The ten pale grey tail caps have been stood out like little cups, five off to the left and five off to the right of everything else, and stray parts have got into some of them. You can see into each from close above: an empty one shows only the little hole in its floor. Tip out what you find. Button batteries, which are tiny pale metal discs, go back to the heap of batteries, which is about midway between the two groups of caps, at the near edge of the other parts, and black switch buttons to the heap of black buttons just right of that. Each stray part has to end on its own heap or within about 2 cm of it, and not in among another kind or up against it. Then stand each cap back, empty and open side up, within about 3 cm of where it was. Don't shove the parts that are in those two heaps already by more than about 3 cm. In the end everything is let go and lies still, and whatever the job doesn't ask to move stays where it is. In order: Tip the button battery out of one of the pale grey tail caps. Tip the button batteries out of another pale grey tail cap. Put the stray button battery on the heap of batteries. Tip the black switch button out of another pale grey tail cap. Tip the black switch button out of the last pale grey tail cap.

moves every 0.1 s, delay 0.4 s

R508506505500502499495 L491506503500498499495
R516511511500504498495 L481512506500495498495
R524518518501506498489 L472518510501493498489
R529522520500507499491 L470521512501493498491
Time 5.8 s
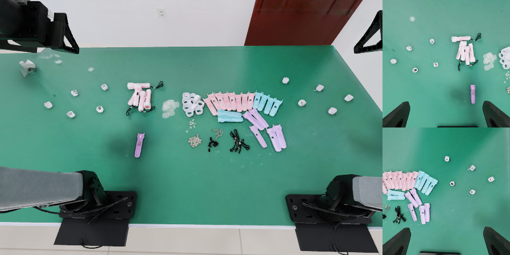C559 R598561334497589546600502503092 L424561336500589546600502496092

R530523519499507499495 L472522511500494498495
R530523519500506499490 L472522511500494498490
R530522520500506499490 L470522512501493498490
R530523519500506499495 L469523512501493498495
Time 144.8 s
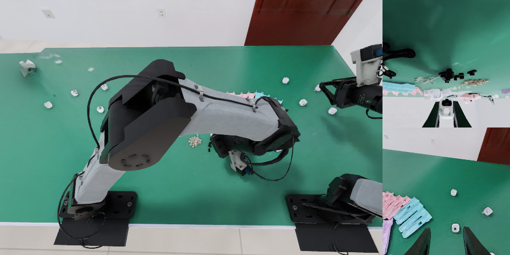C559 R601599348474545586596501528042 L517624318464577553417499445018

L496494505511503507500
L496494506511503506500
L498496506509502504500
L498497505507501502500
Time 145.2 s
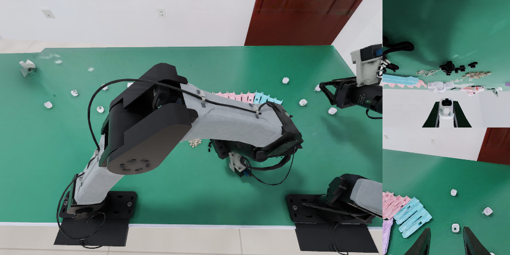C559 R601599348474545586596501528042 L517622318463571560414499449018

L498500504505500501500
L498501504504499501500
L497501503504499501500
L498501503503499501500
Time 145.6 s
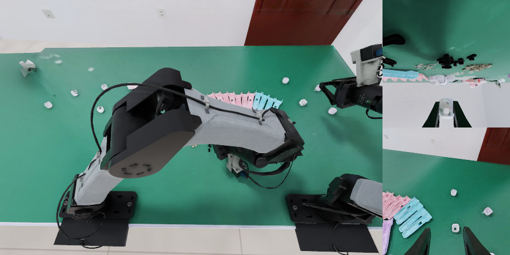C559 R601599348474545586596501528042 L516620318462565566412498452018

L497502503503499501500
L498502503503499501500
L498502503503499501500
L498502503503499501500
L498501503503499501500
L498501503503499501500
L498501502
L499501502
L499501502
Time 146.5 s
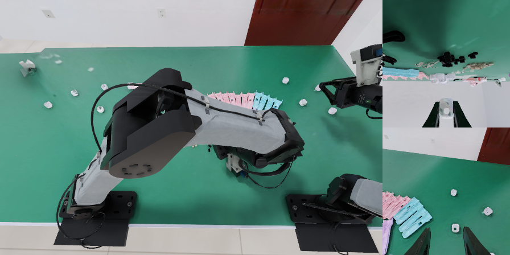C559 R601599348474545586596501528042 L516620318462564566412498452018

L499501502
L499501502
L499500502
L499500502
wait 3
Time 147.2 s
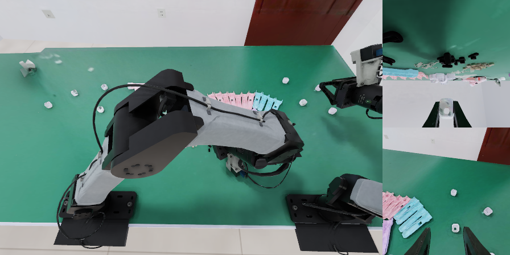C559 R601599348474545586596501528042 L516620319461563567413498451018

L495499501498497498500
L491499502495494497500
L484498502490490493500
L478496502485486490500
L473492503483482487500
L473489501483481485500
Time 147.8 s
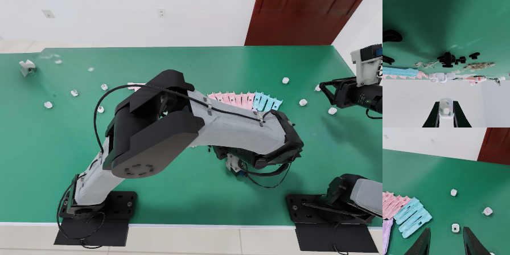C559 R601599348474545586596501528042 L516620319461563567413498451018

L473491498483480484500
L473494496483480484500
L472496496484479483500
L473495496486479483500
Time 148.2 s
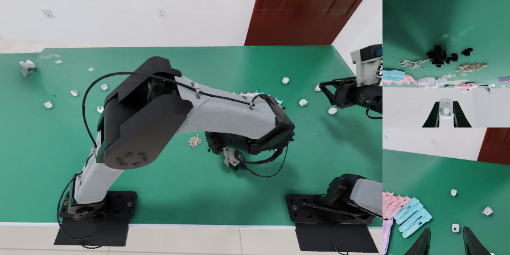C559 R601599348474545586596501528042 L509620321457574552421498438018

L473495495487478483500
L474495495488478483500
L474496495489477483500
L474495495490476483500
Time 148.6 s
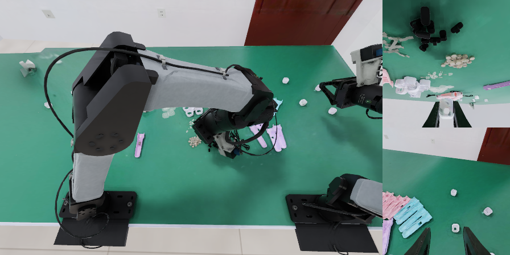C559 R601599348474545586596501528042 L500619322459585533436498423018

L475495495492476483500
L475496495493476483500
L475496496494476483500
L475496496495476483500
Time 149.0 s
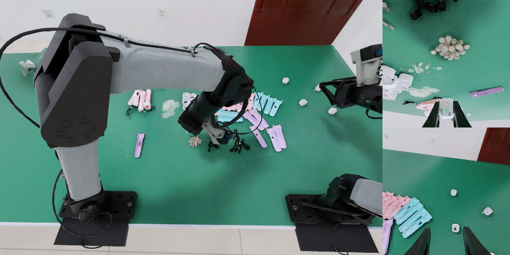C559 R601599348474545586596501528042 L491618324465592517455499411018

L476496496496475484500
L476496495496475484500
L477497496497475484500
L477497496498476484500
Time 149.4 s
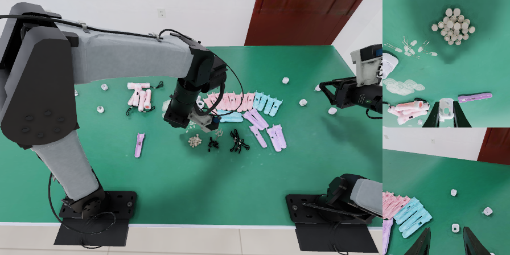C559 R601599348474545586596501528042 L482618325476597506478500402018

L478497496499476484500
L478496496500476484500
L478497497501476484500
L478497497502476484500
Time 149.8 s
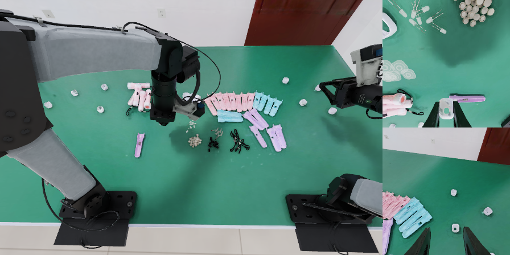C559 R601599348474545586596501528042 L473617327487599500504501400018

L478497497502476485500
L479497497503476485500
L480498498504477485500
L479498498505477485500
